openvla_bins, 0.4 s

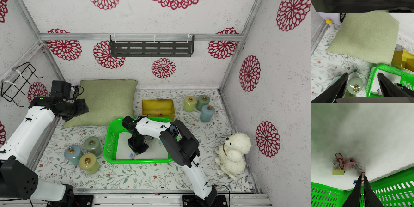R -102 271 881, -15 76 63, 70 53 -48, 6. L -373 40 803, 1 15 99, 91 -40 5, 70. Camera 861, 1 -67 -75

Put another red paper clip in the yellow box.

140 111 109 130 126 129 0 128 128 128 128 128 128 192
